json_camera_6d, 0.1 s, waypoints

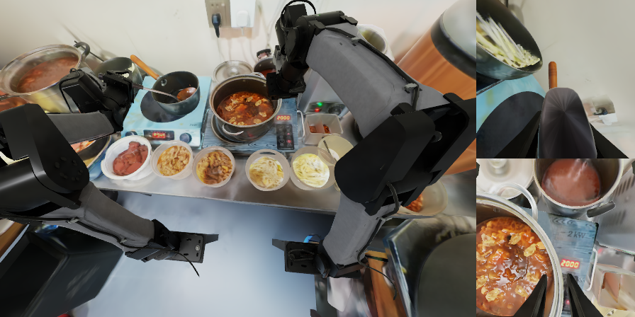R 134 -210 515, 1 3 100, 99 -12 0, 31. L -389 -283 543, 1 -83 56, 46 -49 -74, 47. Camera 551, -4 -43 -90
{"right": {"position": [0.134, -0.210, 0.515], "rotation": [-0.120, -0.992, 0.030, 0.993, -0.120, -0.002], "gripper": 0.031}, "left": {"position": [-0.389, -0.283, 0.543], "rotation": [-0.889, -0.264, -0.374, 0.458, -0.491, -0.741], "gripper": 0.047}}

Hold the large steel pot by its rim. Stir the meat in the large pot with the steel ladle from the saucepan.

{"right": {"position": [0.134, -0.209, 0.514], "rotation": [-0.108, -0.994, 0.030, 0.994, -0.108, 0.002], "gripper": 0.000}, "left": {"position": [-0.389, -0.283, 0.544], "rotation": [-0.895, -0.257, -0.364, 0.445, -0.493, -0.747], "gripper": 0.000}}
